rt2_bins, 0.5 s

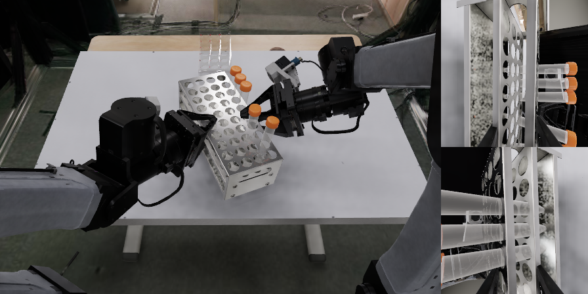R 330 -60 110, 3 93 -37, 12 -38 -92, 41. L 305 21 114, 70 -62 -35, 18 -33 93, 39. Camera -61 3 570, 58 -1 -82, -1 -100 0

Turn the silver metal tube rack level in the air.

0 120 134 126 127 129 81 153 135 135 126 127 129 81 160
